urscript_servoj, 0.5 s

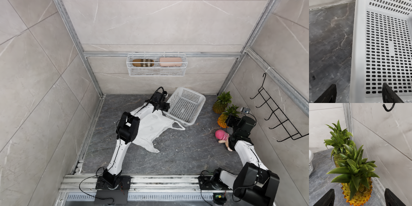R joints -26 66 33 14 0 0, 344 -474 210, 85 -41 -33, -44 -90 0, 69. L joints -29 135 110 -21 11 -9, 525 -28 94, 49 -50 -71, -50 -83 24, 61. Camera -120 68 897, 65 0 -76, 0 -100 1
servoj([-0.4506, 1.1550, 0.5815, 0.2446, 0.0082, -0.0080]) # right
rq_move(65) # right
servoj([-0.5067, 2.3572, 1.9183, -0.3717, 0.1923, -0.1507]) # left
rq_move(87) # left

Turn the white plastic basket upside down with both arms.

servoj([-0.4535, 1.1364, 0.5793, 0.2290, 0.0068, -0.0123]) # right
rq_move(63) # right
servoj([-0.5104, 2.3588, 1.9268, -0.3656, 0.1872, -0.1513]) # left
rq_move(90) # left
